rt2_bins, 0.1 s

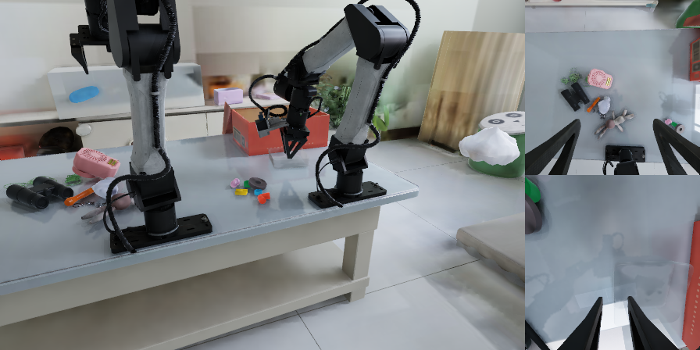R 220 -171 56, 12 15 -98, 97 -25 9, 33. L 274 281 310, 49 2 -87, 2 -100 -2, 94. Camera -644 272 396, 85 -35 -39, -38 -92 0

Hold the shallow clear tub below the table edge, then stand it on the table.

0 128 128 126 128 128 128 167 128 128 128 128 128 128 0
